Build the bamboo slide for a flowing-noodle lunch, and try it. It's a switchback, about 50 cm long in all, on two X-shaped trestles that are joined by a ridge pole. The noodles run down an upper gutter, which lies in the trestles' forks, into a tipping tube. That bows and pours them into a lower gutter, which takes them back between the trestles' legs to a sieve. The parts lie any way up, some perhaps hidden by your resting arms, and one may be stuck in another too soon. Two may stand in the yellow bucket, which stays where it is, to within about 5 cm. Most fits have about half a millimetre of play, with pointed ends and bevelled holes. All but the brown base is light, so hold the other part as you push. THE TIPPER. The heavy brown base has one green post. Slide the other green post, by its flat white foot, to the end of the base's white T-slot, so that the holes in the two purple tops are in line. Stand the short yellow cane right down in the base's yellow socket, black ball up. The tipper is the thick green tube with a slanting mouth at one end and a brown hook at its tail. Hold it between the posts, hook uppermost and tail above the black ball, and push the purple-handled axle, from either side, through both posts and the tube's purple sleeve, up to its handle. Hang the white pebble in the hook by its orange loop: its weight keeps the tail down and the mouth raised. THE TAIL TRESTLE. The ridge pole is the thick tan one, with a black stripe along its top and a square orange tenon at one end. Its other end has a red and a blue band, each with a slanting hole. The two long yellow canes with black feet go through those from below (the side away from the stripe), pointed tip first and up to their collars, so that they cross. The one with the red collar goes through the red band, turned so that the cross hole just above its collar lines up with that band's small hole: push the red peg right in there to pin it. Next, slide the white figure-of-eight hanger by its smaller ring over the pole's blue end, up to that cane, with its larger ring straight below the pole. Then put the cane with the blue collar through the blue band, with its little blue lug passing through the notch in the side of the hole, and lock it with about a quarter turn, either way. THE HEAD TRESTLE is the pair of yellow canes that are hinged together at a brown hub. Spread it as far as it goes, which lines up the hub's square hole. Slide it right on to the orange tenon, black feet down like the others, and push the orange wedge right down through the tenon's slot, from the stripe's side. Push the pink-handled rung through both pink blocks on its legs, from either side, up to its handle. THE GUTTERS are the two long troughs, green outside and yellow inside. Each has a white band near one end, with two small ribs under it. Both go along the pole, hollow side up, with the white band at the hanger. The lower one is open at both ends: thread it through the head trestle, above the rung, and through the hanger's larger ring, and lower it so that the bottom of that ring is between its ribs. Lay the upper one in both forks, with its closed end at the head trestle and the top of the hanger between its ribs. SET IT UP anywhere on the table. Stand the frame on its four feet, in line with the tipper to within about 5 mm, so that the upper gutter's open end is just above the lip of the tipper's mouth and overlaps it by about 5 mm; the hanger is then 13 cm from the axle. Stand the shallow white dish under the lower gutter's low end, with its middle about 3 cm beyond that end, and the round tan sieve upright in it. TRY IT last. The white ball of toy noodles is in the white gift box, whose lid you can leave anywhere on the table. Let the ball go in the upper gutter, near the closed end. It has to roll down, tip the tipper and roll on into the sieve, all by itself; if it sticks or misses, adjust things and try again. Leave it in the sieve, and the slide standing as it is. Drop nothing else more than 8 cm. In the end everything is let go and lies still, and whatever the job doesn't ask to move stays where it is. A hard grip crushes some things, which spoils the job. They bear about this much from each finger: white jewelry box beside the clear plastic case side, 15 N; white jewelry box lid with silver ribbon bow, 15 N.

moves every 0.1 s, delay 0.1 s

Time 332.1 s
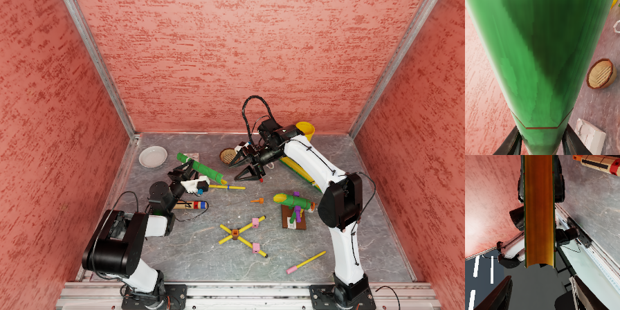C551 R500657358413528460537592485058 L464672383545494589536592488040

R500498499
hold
hold
hold
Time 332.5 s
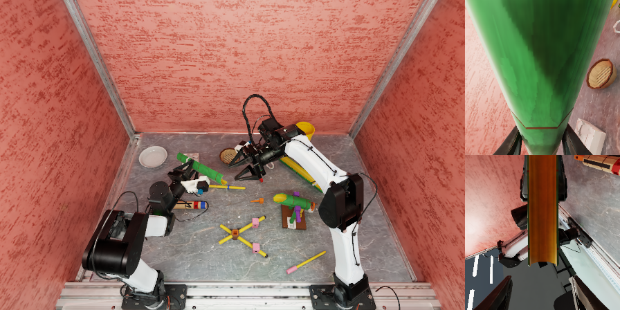C551 R500656358413528460536592485058 L464672383545494589536592488040

hold
R493504497
R487505494
R484506492
R487502497
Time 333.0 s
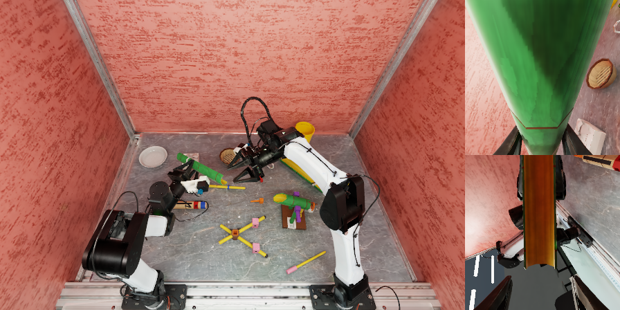C551 R498658356413528459537592484058 L464672383545494589536592488040

R490501501503501500500
R492502504503502500500
R492505502503502499500
R491506500502502499500
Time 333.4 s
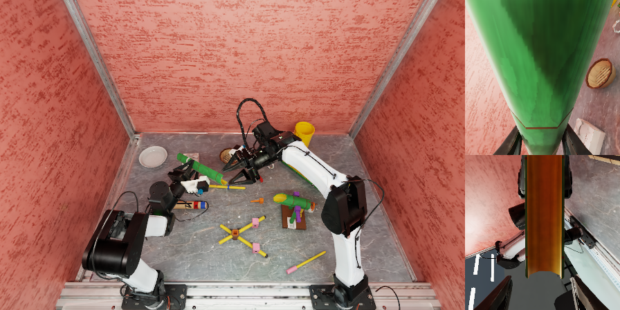C551 R495657354413527459536592485058 L464672383545495589536592487040

R490505501503502499500
R490505502503502499500
R492504503503502499500
R495504504503502498500
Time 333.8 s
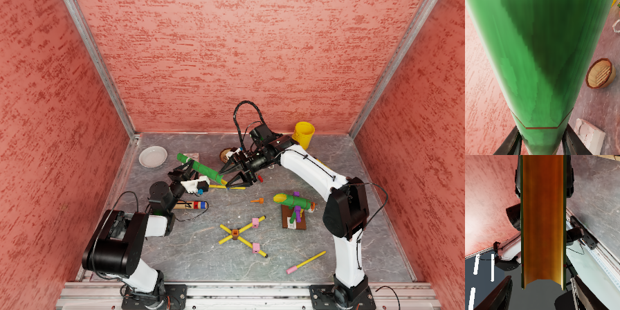C551 R492658352413527459535592485058 L464672383545495589536592488040

R497504505503502498500
R498503505503502498486
R498503505502502499486
R498502505502502499493
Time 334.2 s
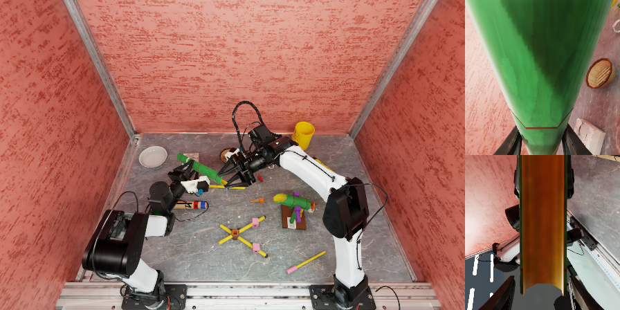C551 R491659352413527459536592485049 L464672383545495589536592488040

R499502504
R500502503
R500502501
R500501501500500500493
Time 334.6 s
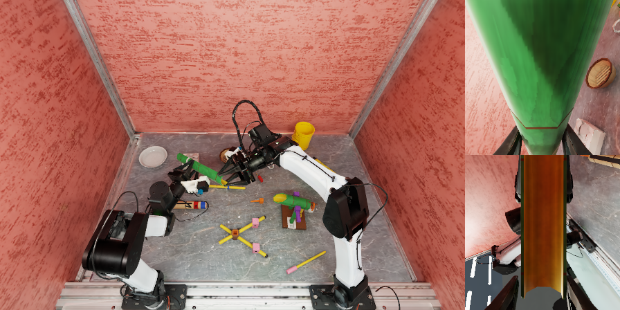C551 R491659353413529461536592486045 L464672383545495589536592488040

R500501500500500500493
hold
hold
hold
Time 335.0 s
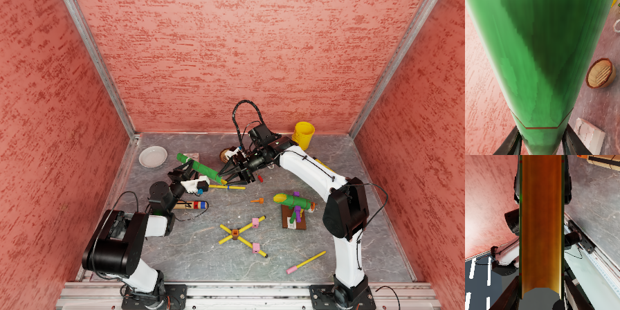C551 R491659353413529461537592487040 L464672383544495589536592488040

hold
R500500499500500500460
R500500499500500500460
R500500499500500500461
hold
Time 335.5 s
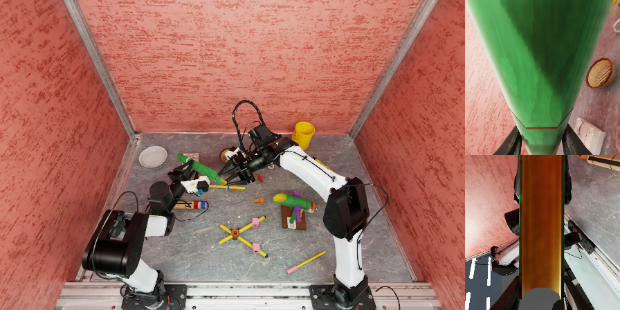C551 R491660353412529461536592487040 L464672383544495589536592488040

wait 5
L500499500500500500522
L500499500500500500522
L495500492500500500520
L491500486
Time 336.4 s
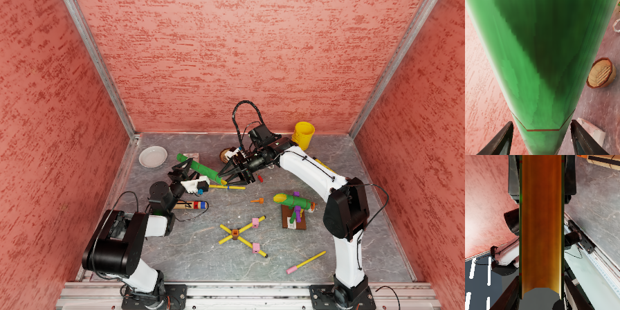C551 R491660353413529461537592486040 L464672383545495589536593488060

L489499482
R501499501 L491493486
R501499501 L492492489
R501498501 L493494489
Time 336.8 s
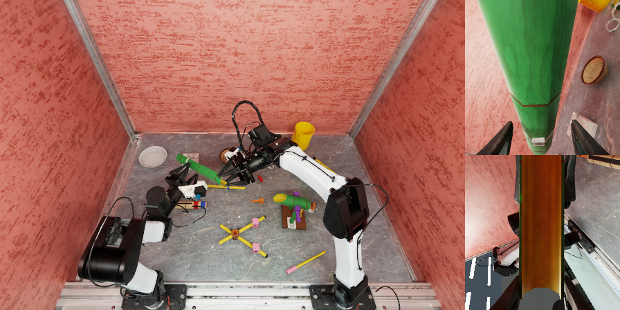C551 R491660353413529461537592486040 L462674379545496589535592486060

L493495489
R501498501 L493493489
R501498501 L494494490
R500498501 L493495490
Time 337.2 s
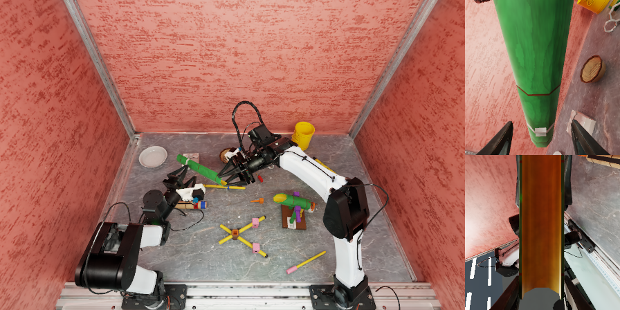C551 R491660353413529461537592486040 L461674375545496589535593487060

R500498501 L494496491
L495496494
L497496496
L497496498
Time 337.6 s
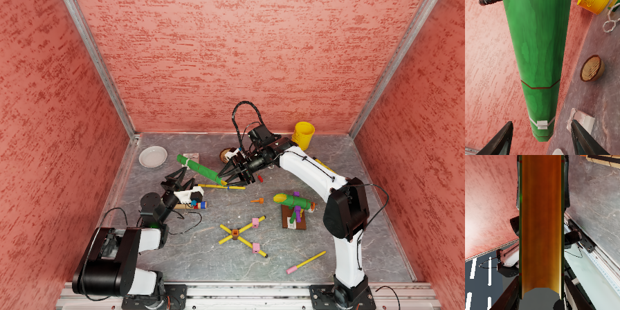C551 R491660353413529461537592486040 L460673374545495589535593487060

L497496498
L497497498
L497497498
L498497498
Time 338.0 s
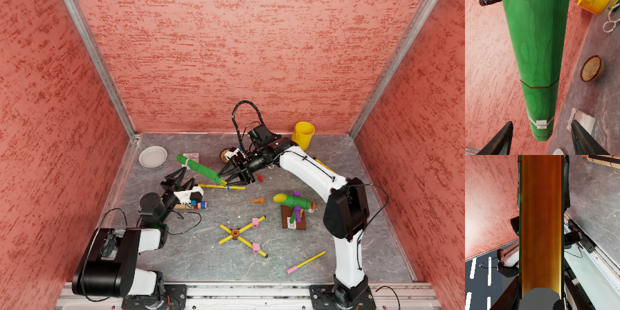C551 R491659353413529461537592486040 L460673373545495589535593487060

L499498499
hold
hold
hold
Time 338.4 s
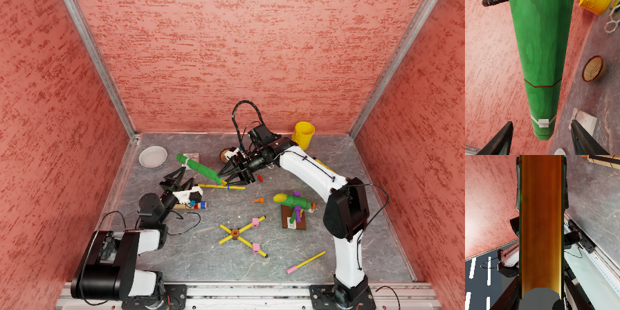C551 R491659353413529461537592487040 L459672373545494589536593488060

hold
hold
L486495501498498498500
L472490501497497497500
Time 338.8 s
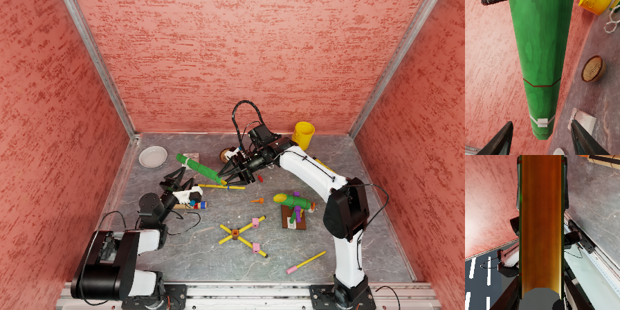C551 R491659353413529461537592487040 L458673373545495589536592487060

L475489501497498497500
L475487502497500496500
L474487504495501496500
L472485504496500496500
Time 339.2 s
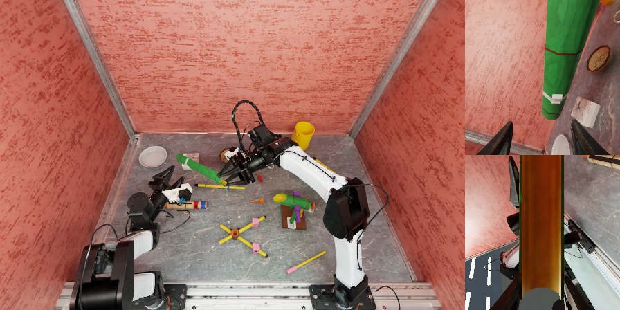C551 R491659353413529461537592487040 L448670373540496592540591486060

R501497493502499498490 L474483503497501496500
R502494486505498496490 L480486502496502496500
R504491475509498493490 L488491502497503497500
R505488464513497491490 L497492502498503498500
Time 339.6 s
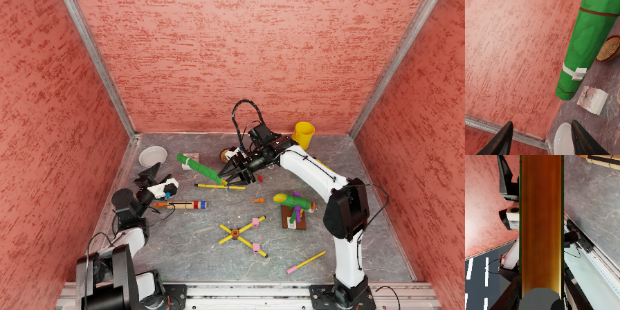C551 R491659352413532461539592489040 L438666374536498593544588485060

R503495459516495488490 L503494502499503499500
R500508460518494486490 L502494502
R493530470518494483490 L501491503
R487545478518494482490 L501490503503501501500
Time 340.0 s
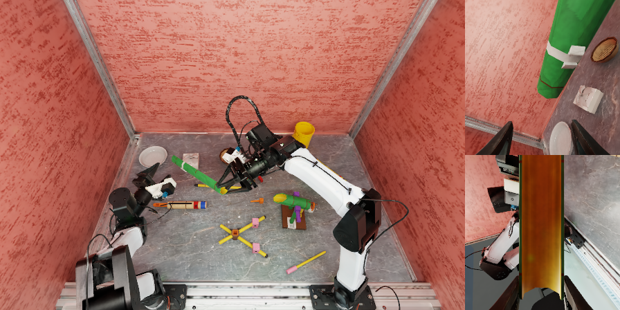C551 R491653339419545463545589509040 L438667373538500592546587481060

R490542489513497485490 L501491503503501501500
R489545492514497486490 L501495502
R487549493515497486490 L501497501
R483553488518495485490 L501497501
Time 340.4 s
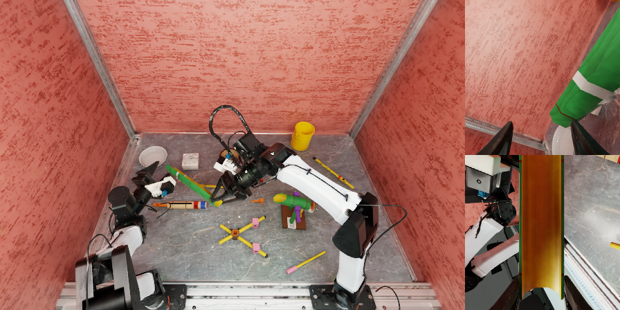C551 R487662333429562468556578528040 L438665374539499592546587482060

R479552486521493486490
R478551488522493487490
R479551492523493487490
R479551494524493488490 L499502500
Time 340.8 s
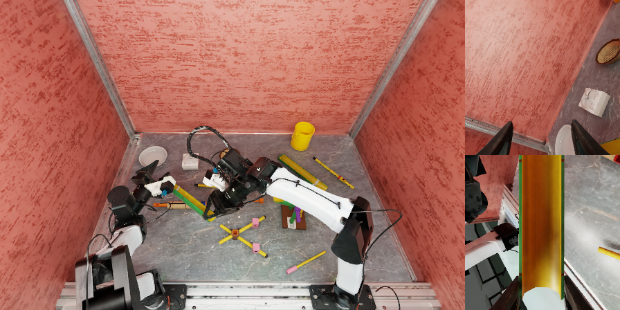C551 R482670326438575475560565546040 L438664374539497592545588484060

R480550493525493488490 L499503500
R481548493526493489490 L500503500
R481545494526493490490 L500503500
R479545496526494491490 L500503500
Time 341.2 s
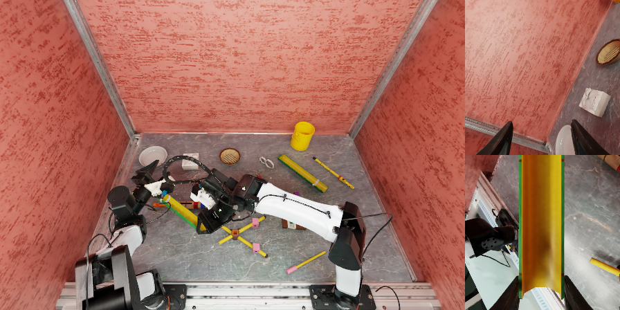C551 R477679320448584488559546566040 L438664374539497592545588484060

R478548499525495490490 L500502500
R475553501523496490490 L500502500
R472555503522497491490
R478544507517499493490
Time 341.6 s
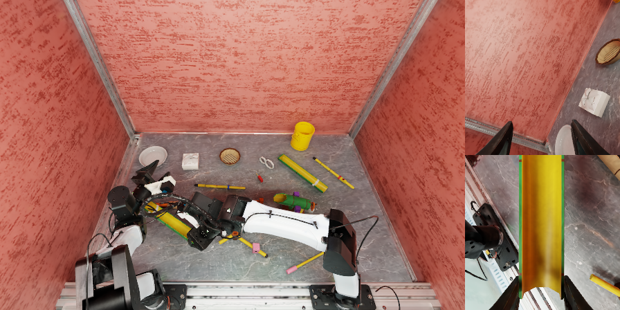C551 R469690315455589504554524581040 L438664374539497592545588483060

R476539508515500496490
R474533509514500498490
R473530509513500499490
R476532505511499498490
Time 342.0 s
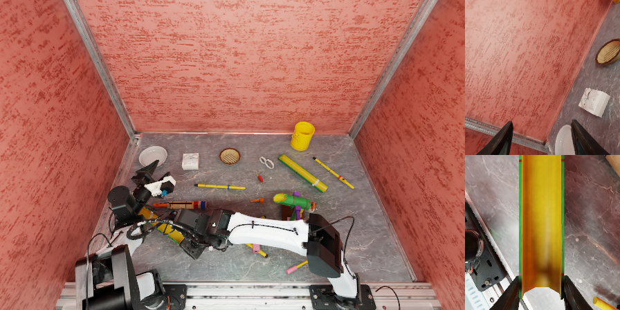C551 R464697315458590512552513584040 L438664374539497592545588483060

R481532503509500498490
R483530504508501498490
R487524505506501499490
R488522505506501499490
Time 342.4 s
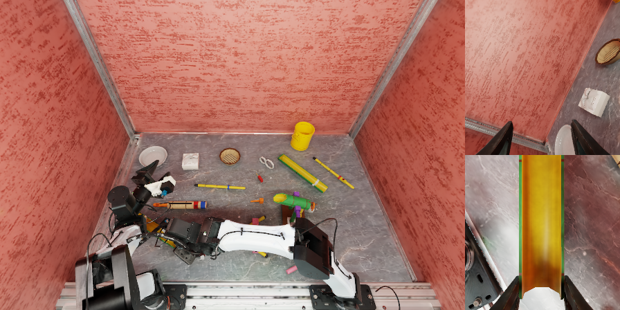C551 R459703315459590517550506587040 L438664374539498592545588483060

R490521504505501499490
R489522503505502498490
R490524502505501498490
R491526502505501498490
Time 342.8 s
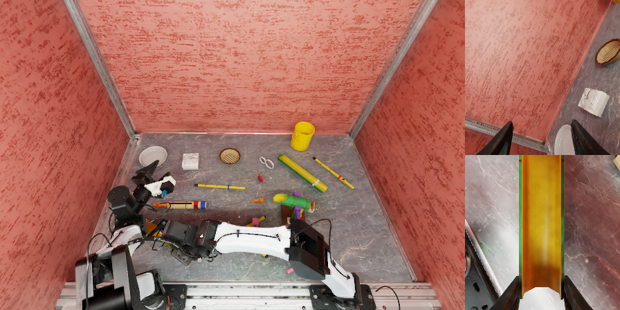C551 R457704315459589520549504587040 L438664374539498592545588483060

R492526502504501498490
R493524503504502498490
R494522503503502498490
R495519503503502498490
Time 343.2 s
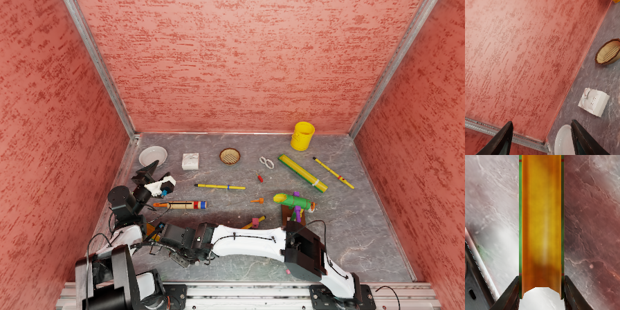C551 R456707314459589521548502588040 L438664374539498592545588483060

R496517503503502499490
R496517503503502498490
R497518503502502498490
R498517502501502498490
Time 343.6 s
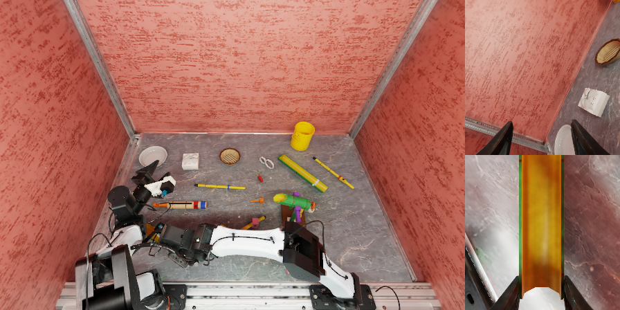C551 R455708315459589522548500588040 L438664374539498592545588483060

R500511502
R500503502
hold
hold
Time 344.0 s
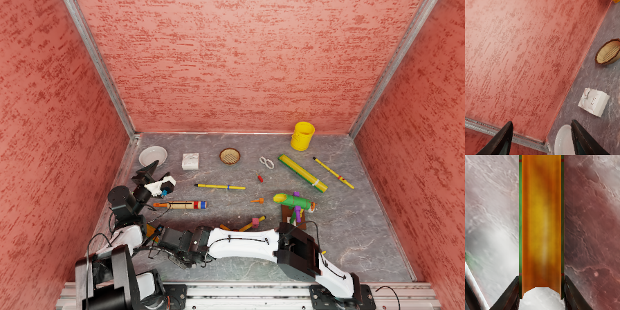C551 R454711315461589523549499587040 L438664374539498592545588483060

hold
hold
hold
hold
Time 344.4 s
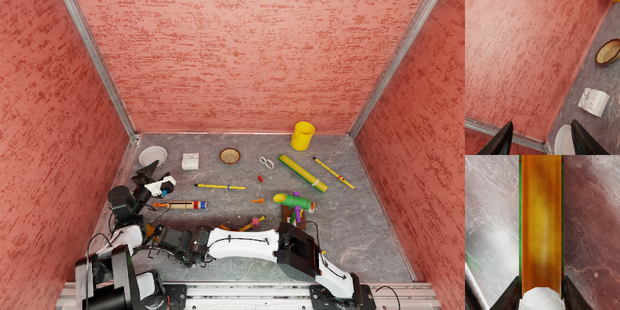C551 R454711315460589524549499587040 L438664374539498592545588483060

hold
R501505499
R502510499
R502513499
R501511499
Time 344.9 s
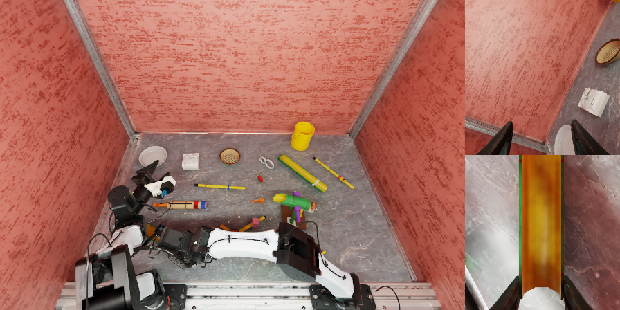C551 R455712315461589524550499587040 L438664374539498592545588483060

R499508499
R498509499
R500513499
R501516499
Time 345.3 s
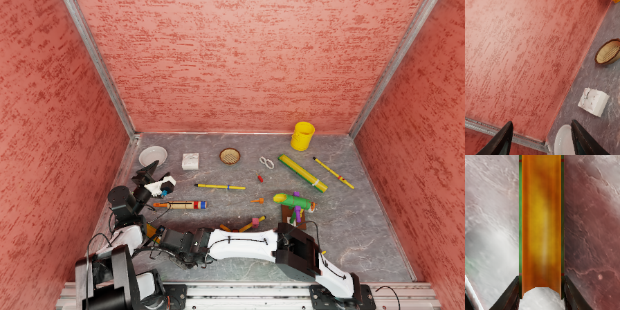C551 R454714315460589524550499587040 L438665374539498592545588483060

R501515499
R500512499
R500510499
R501509499
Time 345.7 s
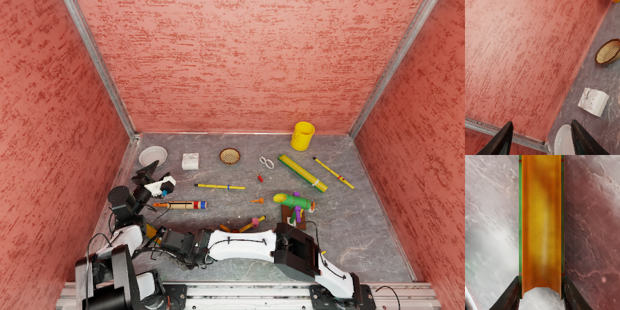C551 R454715315460588524550499587040 L438665374539498592545588483060

R501509499
R502509498
R502507499
R501503499
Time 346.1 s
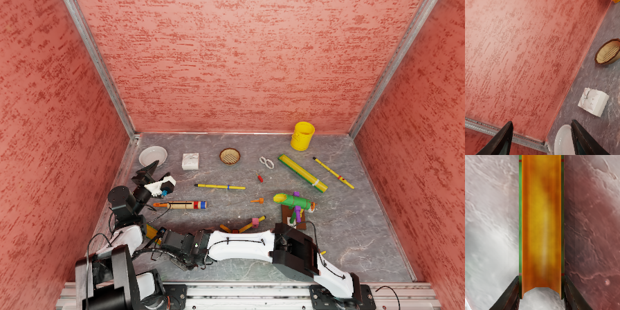C551 R455717315461589523550499587040 L438665374539498592545588483060

hold
R499498499
R499498499
R499498500
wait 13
R500499500500500500522
R500499500500500500522
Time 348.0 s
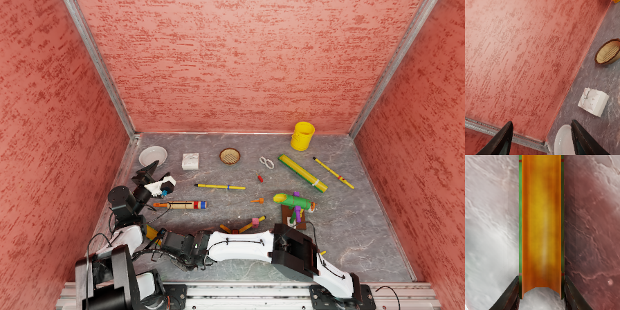C551 R455718315461589523550499587040 L438665374539498592545588483060

R500499500500500499520
hold
hold
R504505499
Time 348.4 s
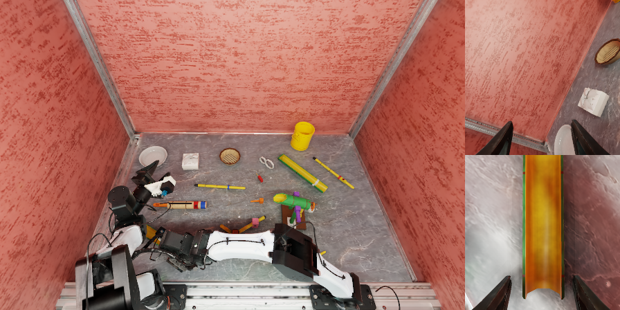C551 R454716315459588524550500587060 L438665374539498592545588483060

R510496497
R513485494
R516475492
R518465491
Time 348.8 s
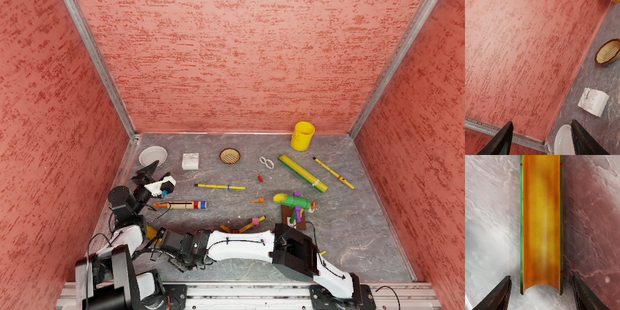C551 R456717315462590523549498587060 L438665374539498592545588483060

R514464492
R508469495500501503500
R505481497
R506490498
